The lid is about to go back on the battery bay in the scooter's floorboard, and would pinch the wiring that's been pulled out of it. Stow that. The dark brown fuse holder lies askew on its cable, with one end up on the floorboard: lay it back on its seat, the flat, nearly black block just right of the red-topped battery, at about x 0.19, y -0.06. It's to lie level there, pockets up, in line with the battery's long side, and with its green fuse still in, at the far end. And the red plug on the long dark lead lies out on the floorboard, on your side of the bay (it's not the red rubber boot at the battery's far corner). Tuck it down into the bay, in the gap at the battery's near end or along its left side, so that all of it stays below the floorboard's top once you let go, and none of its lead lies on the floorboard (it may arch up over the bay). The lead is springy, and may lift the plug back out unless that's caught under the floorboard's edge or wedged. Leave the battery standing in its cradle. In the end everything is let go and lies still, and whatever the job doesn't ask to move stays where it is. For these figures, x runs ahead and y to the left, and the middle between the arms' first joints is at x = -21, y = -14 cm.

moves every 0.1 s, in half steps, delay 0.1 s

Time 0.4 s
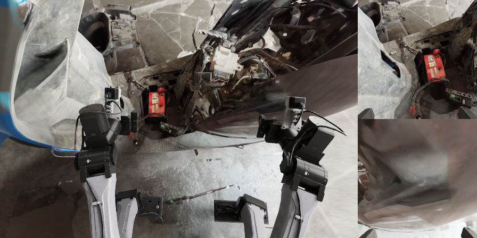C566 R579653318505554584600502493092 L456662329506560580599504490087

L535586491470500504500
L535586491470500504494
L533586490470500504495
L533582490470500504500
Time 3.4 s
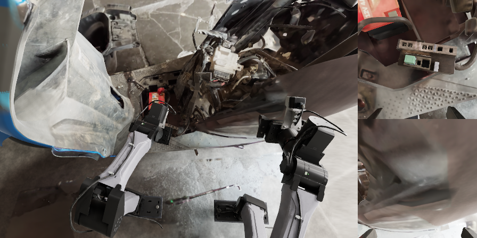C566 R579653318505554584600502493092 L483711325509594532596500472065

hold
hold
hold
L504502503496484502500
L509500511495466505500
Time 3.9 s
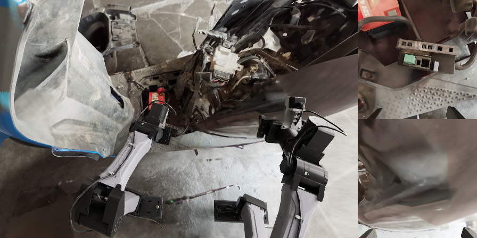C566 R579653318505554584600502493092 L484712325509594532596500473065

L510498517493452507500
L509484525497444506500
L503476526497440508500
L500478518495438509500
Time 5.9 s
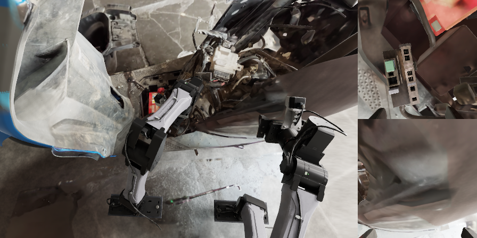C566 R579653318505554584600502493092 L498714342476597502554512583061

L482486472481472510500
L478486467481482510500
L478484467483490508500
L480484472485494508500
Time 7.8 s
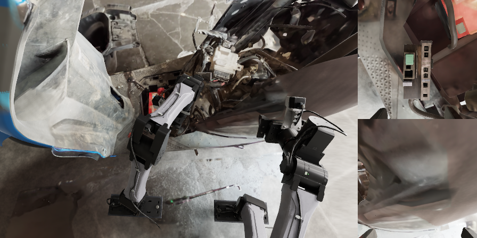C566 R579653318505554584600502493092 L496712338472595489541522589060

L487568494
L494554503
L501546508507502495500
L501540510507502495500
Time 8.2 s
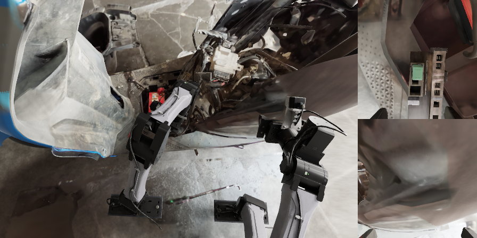C566 R579653318505554584600502493092 L493720335471595485539526589060

L499538506505502495500
L497536506505502495500
L497534504506502497500
L499530504506502497500
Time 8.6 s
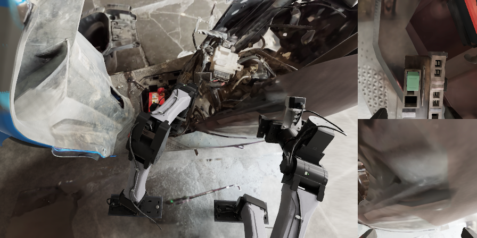C566 R579653318505554584600502493092 L492724336472595486538525589060

L501528506506502497500
L499528506506502497500
L499526504
L498522502
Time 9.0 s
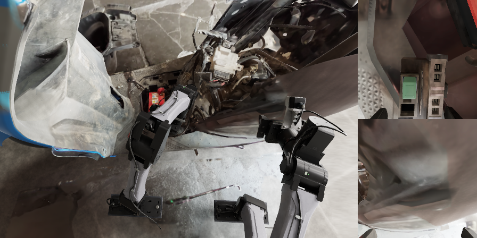C566 R579653318505554584600502493092 L492726336472595486538524589060

L498518502504504498494
L498516502502504498494
L498516502
L500514502
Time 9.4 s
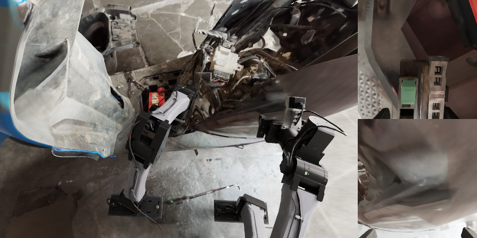C566 R579653318505554584600502493092 L492727336473595487539524589055

L500512502
L500508502
L502504504502500500460
L500502502502500500460
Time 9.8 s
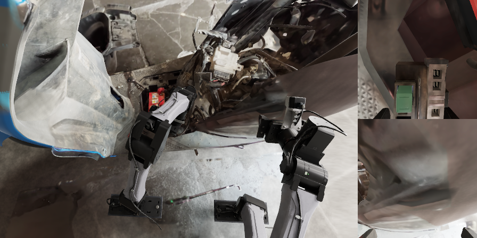C566 R579653318505554584600502493092 L492729336473596488540523589049

L500500498500500502460
L499500496500500502460
L500500498500500502460
L498500498
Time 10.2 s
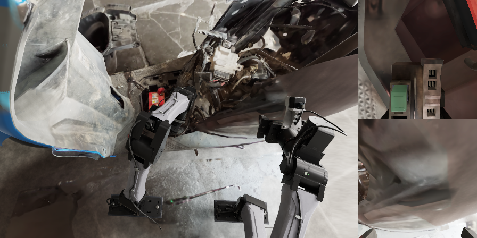C566 R579653318505554584600502493092 L492729336474596488540522589043

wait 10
L500468498504512499490
L502436498506524497490
L503424506510538497490
L508414513513548494490
L508428519515554494490
L509446525515558494490
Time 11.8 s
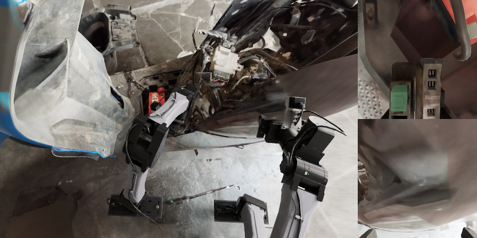C566 R579653318505554584600502493092 L492723337474596495553519583043

L510462533517560492490
L515466540519562492490
L518462546523564489490
L519458552525564489490
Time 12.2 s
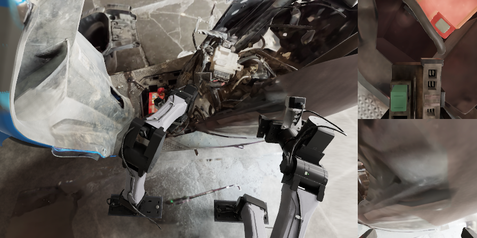C566 R579653318505554584600502493092 L493723339476597505573515566043

L519458556527564489490
L521458558527564487490
L522458560527564487490
L524456561526564485490
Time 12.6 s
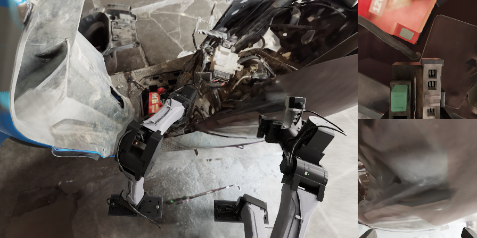C566 R579653318505554584600502493092 L494724343482597516590509543043

L528460561526562483490
L529462557528560482490
L528470549524544483490
L528470543522530485490
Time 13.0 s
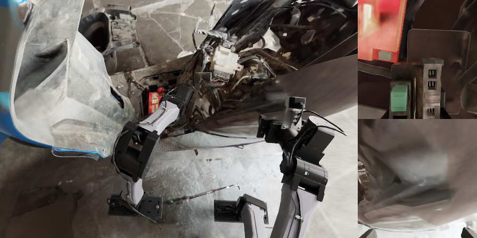C566 R579653318505554584600502493092 L494726347491597524598505518043

L525470539520518485490
L523472535519512488490
L520476532517508488490
L518478532515506488490
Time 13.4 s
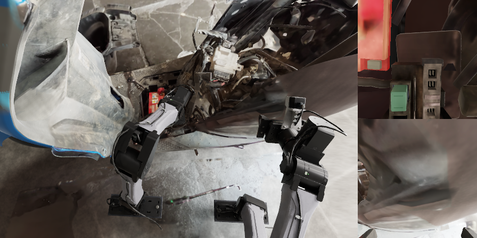C566 R579653318505554584600502493092 L495727348494596527599503510043

L518482530515506488490
L516482528513504488490
L516480528513504490490
L516476528513504490490
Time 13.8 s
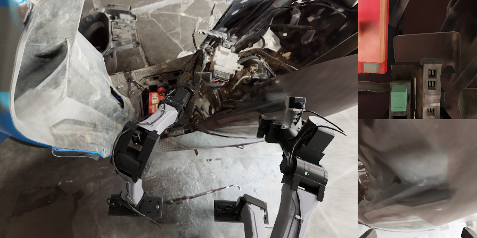C566 R579653318505554584600502493092 L496728348495596528599502510043

L516476528511504491490
L515476526511504491490
L515476526511504491490
L515476524511504491490
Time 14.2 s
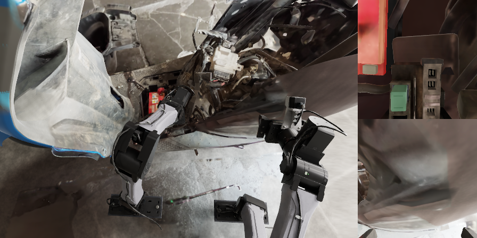C566 R579653318505554584600502493092 L496728349496596529600502509043

L513478521509504493490
L510478517507502495490
L510480515507500495490
L508480513505500495490
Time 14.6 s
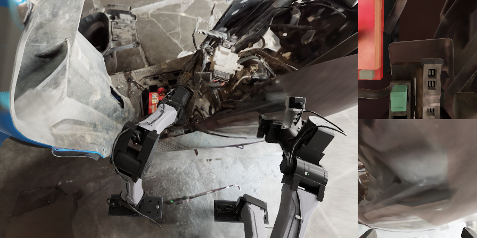C566 R579653318505554584600502493092 L497728350498595530600500508043

L508480513506500497490
L505482511506500497490
L503486508
L502492504
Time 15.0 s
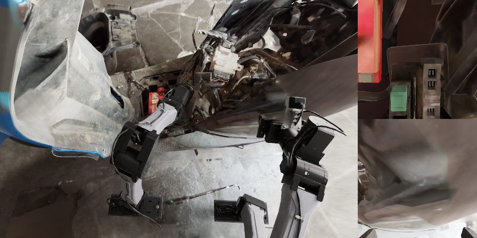C566 R579653318505554584600502493092 L497726351499595532600498508043

L502496502
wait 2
L500504502
L501510504504498498490
L502510504
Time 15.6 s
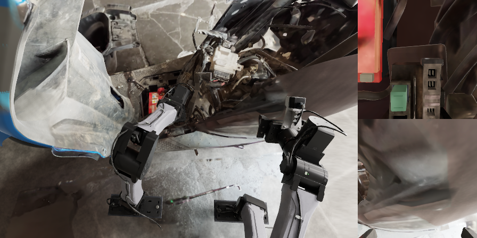C566 R579653318505554584600502493092 L497726352500595532600498508043

L500518502
L498526496
L497526494
L495532491
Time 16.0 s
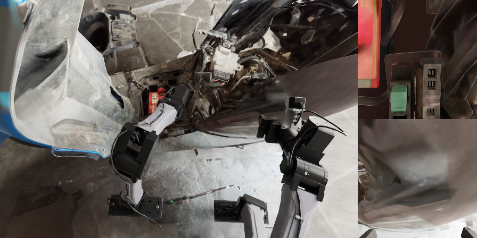C566 R579653318505554584600502493092 L498725353501594535600496508043

L495536489
L494536487
L494536487
L494536487
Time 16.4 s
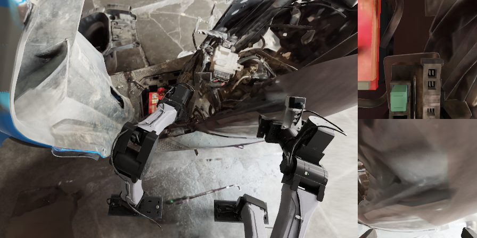C566 R579653318505554584600502493092 L499725354501593536600496508043

L492536487
L492536485494498503516
L492536485494498503516
L494532487494498503514
